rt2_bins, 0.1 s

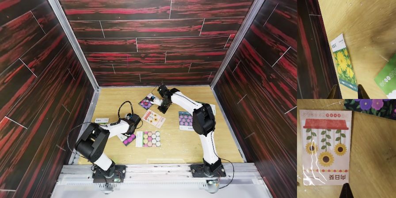R 399 -38 90, 11 24 -96, 86 -50 -3, 0. L 283 296 80, 46 69 -56, -24 -51 -83, 29. Camera -126 50 892, 63 1 -78, -1 -100 -2

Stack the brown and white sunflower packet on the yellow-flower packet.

0 128 128 128 128 128 128 255 131 113 129 127 127 101 169
